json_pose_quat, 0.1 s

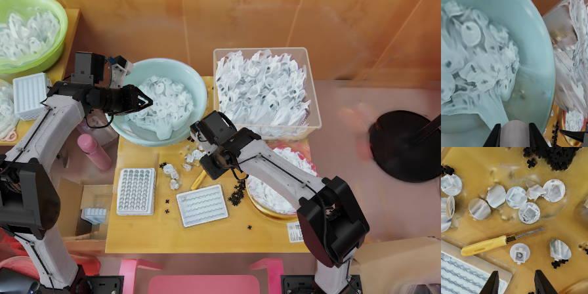R 330 -29 75, 19 24 -95, 64 -76 -6, 36. L 481 161 149, 35 -60 -72, -14 -79 59, 27. Camera 8 -32 927, 40 -2 -92, 0 -100 2
{"right": {"position": [0.330, -0.029, 0.075], "rotation": [0.082, -0.930, -0.335, -0.131], "gripper": 0.036}, "left": {"position": [0.481, 0.161, 0.149], "rotation": [0.322, 0.927, -0.011, 0.191], "gripper": 0.027}}

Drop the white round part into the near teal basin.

{"right": {"position": [0.325, -0.035, 0.064], "rotation": [0.041, -0.932, -0.348, -0.089]}, "left": {"position": [0.499, 0.166, 0.134], "rotation": [0.293, 0.932, -0.038, 0.209], "gripper": 0.023}}
